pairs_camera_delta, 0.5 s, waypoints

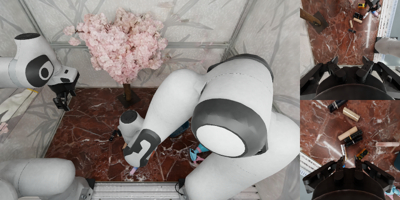R -82 277 818, 0 65 76, 75 -50 43, 32. L -385 10 707, -1 64 77, 2 77 -64, 85. Camera 872, -1 -65 -76

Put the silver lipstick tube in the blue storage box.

R: position x=-25 y=+16 z=+4 rotation rx=+0.2 ry=-3.9 rz=-4.9
